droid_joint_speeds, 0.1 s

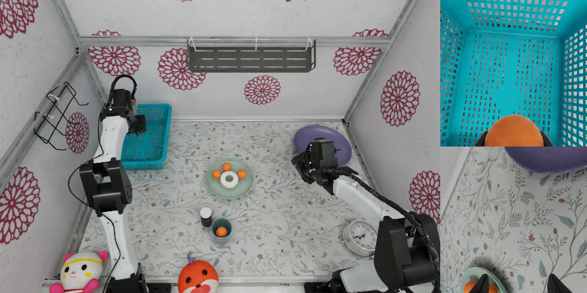R joints 9 88 56 -15 -2 63, 408 -236 134, 69 13 -71, -54 -56 -63, 48. L joints 9 131 124 -49 1 1, 572 390 159, 57 8 -82, 13 -99 -1, 38. Camera -109 53 880, 63 0 -78, 0 -100 0

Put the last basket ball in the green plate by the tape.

[-0.49, -0.05, -0.15, 0.14, -0.02, 0.61, 0.49, -0.41, -0.61, -0.96, 0.20, -0.05, 0.03, 0.65]
